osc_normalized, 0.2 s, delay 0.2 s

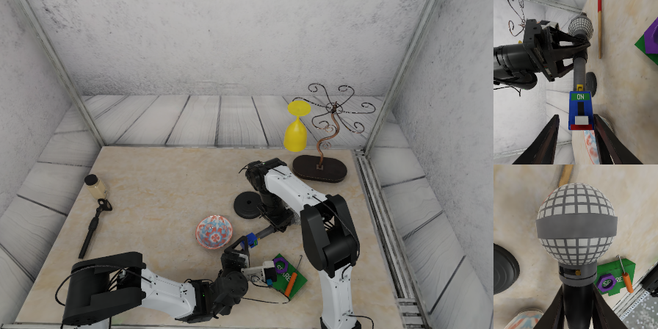R 317 -172 92, -9 -23 -97, -80 -57 20, 31. L 236 -62 119, 94 -29 -20, -22 -7 -97, 45. Camera -131 -80 895, 66 2 -75, 2 -100 -1

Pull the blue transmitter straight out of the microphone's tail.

[0.000, 0.000, 0.000, 0.000, 0.000, 0.000, 0.65, 0.029, -0.004, -0.008, 0.000, 0.000, 0.000, 0.04]
